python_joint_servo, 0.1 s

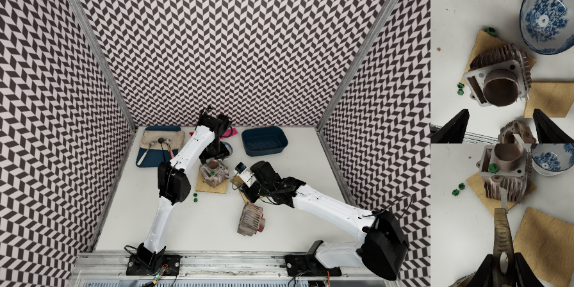R joints 43 78 53 -26 -2 -4, 262 -51 145, 42 45 -78, 73 -68 0, 23. L joints -30 136 142 -95 -1 -54, 390 74 149, 2 -2 -100, 39 -92 2, 82. Camera -115 61 899, 63 1 -78, 0 -100 -1
right.servo_j([0.748, 1.355, 0.929, -0.461, -0.040, -0.065])
right.gripper.move(0.023)
left.servo_j([-0.528, 2.368, 2.485, -1.655, -0.010, -0.944])
left.gripper.move(0.082)

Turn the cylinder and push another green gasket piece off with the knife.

right.gripper.move(0.009)
left.servo_j([-0.533, 2.399, 2.469, -1.638, -0.011, -1.226])
left.gripper.move(0.083)
